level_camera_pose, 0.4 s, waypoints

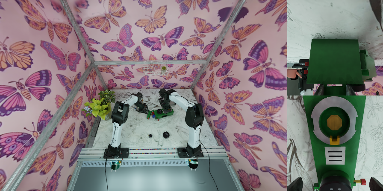R 200 778 475, -1 100 1, 26 1 -97, 91. L 38 813 460, 66 70 -26, 37 -1 93, 29. Camera 889, 0 76 65, 100 0 0
R550695369499600501526501403091 L509703365566570474537499593029

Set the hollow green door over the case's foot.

R550695369499600501526501403092 L510703365566570473538500592000
